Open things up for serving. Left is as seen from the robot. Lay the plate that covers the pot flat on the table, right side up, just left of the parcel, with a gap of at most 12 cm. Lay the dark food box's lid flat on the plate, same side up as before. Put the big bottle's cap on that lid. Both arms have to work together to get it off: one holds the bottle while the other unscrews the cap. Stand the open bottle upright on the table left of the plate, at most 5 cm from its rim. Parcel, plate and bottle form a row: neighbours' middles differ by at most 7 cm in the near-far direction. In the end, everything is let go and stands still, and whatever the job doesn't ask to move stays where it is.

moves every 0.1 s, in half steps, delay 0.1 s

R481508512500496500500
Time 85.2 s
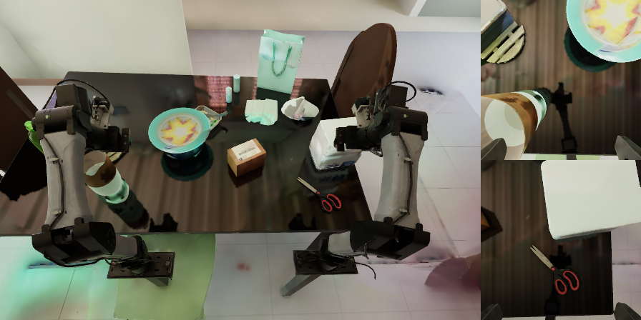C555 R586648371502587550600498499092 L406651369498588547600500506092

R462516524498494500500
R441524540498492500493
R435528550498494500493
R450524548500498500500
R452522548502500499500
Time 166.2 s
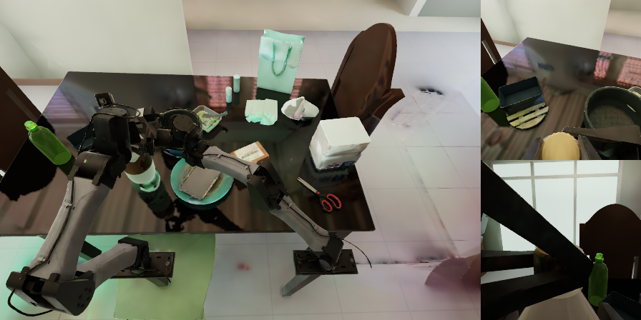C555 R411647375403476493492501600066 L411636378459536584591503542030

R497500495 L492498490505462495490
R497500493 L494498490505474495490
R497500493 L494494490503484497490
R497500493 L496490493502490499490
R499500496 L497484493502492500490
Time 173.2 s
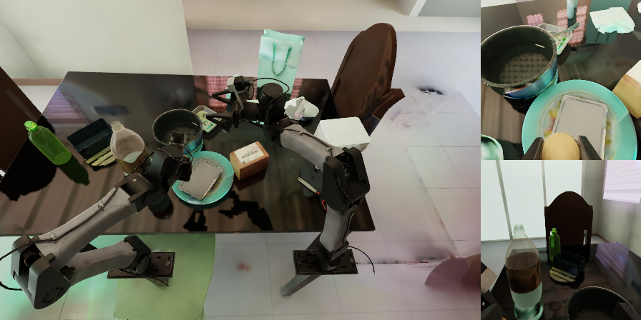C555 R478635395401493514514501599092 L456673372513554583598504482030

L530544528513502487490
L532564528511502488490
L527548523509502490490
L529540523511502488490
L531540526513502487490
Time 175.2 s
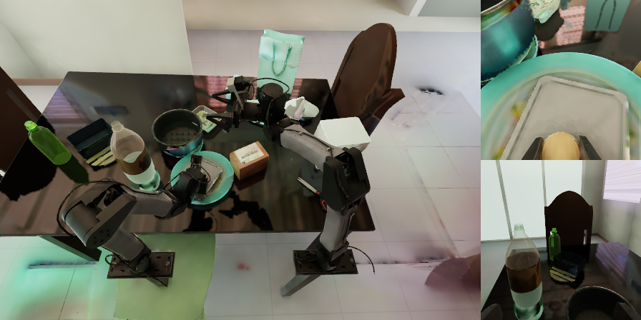C555 R478635395401493514514501599092 L464710381514552584598502482030

L503514497505502495490
L504504499506502493521
L504498499506502493521
L505498497505502495516
L503500497503502495500
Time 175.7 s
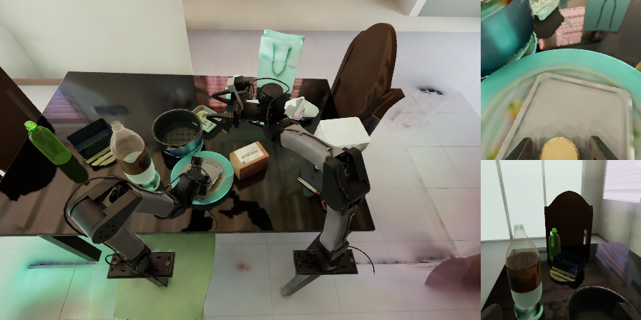C555 R478635395401493514514501599092 L464712381515551585598502482049

L503500495
L503502497
hold
L504500499
L504498499
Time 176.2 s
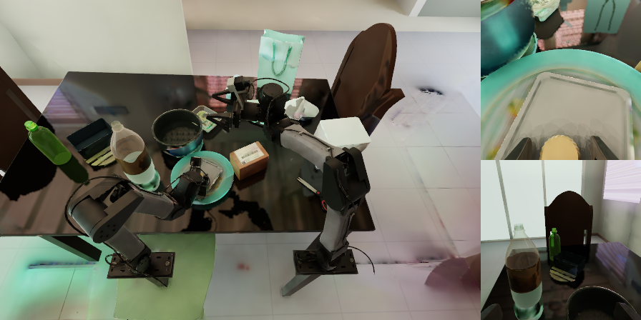C555 R478635395401493514514501599092 L464712381515550585598500482050

hold
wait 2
L501488496
L501476494
L500452492500502500511
L498432489500500500511
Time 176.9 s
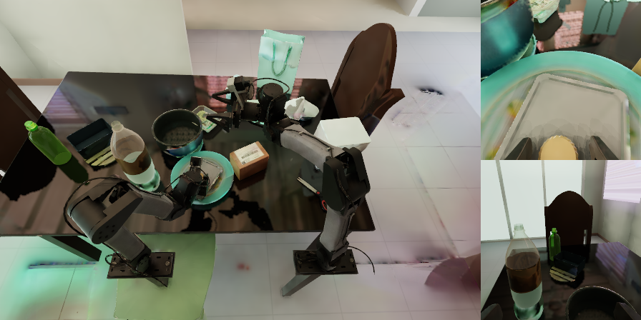C555 R478635395401493514514501599092 L464711380516549586598500482052

L497414487498500501505
L497404485
L492400482495498505500
L487404476492498508500
L481424475489496510500
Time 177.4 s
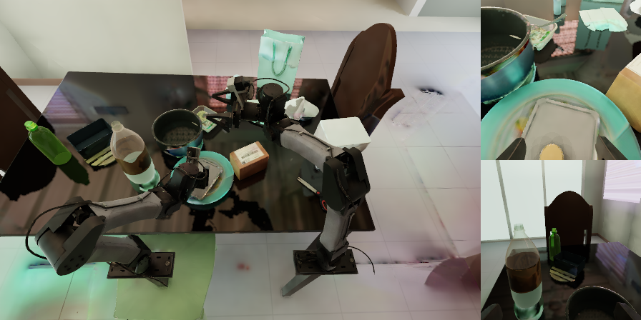C555 R478635395401493514514501599092 L466692379520545587598496480060

L479436477491496512500
L478466480491494512500
L477484486493494511500
L479492493496494509500
L482486498499494506500
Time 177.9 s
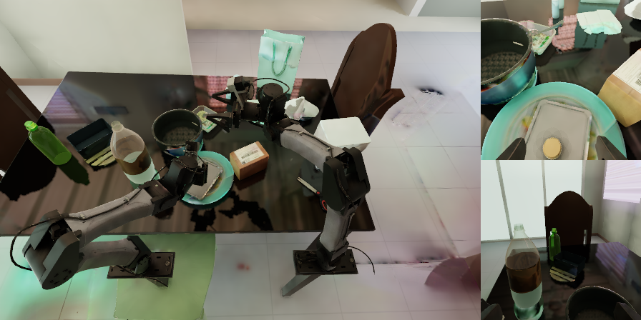C555 R478635395401493514514501599092 L465684376519549585598498479060

L484480500501494504500
L485478501501494502500
L487476501504494501500
L491482502
L494492501
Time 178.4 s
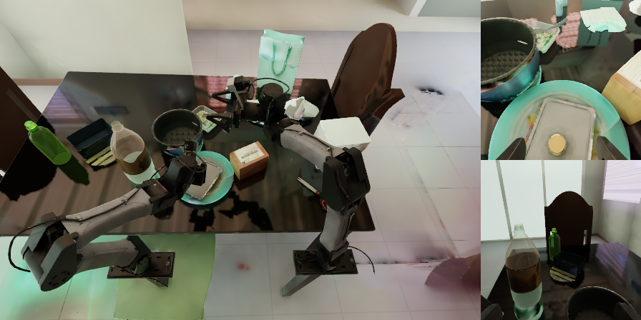C555 R478635395401493514514501599092 L464682375517550585598500481060

hold
hold
hold
hold
hold
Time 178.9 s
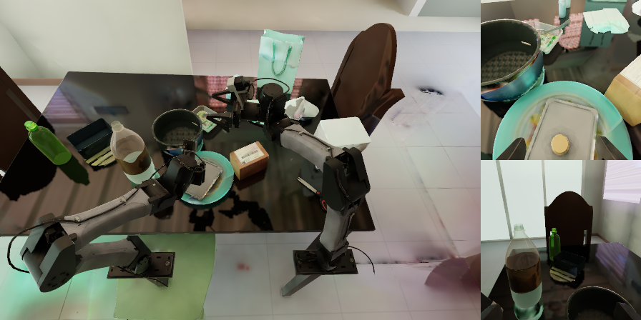C555 R478635395401493514514501599092 L463682375516550585598500482060

hold
hold
hold
hold
hold
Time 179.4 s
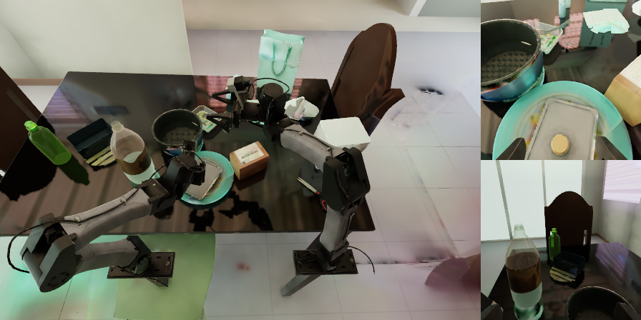C555 R478635395401493514514501599092 L463682375516550585598500482060

hold
hold
hold
hold
hold
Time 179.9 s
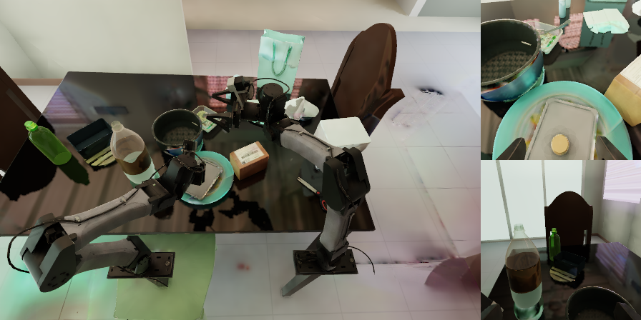C555 R478635395401493514514501599092 L463682375516550585598500482060

done
